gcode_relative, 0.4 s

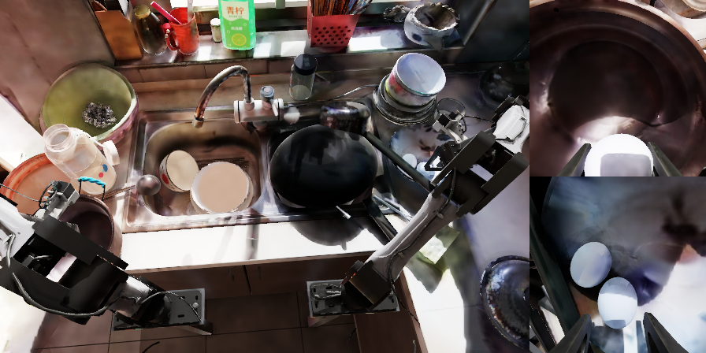R 314 -503 56, 11 42 -90, 21 -90 -39, 51. L 147 416 114, 15 -11 -98, -28 -96 6, 52. Camera -109 -16 859, 46 -3 -89, -6 -100 0

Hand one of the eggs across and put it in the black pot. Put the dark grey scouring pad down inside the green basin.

T1 G91 G1 X-5.1 Y4.5 Z-22.3 A-1.6 B2.9 C0.5 S49.4
T2 G91 G1 X-4.5 Y-1.1 Z-53.9 A-1.2 B0.9 C4.5 S44.4
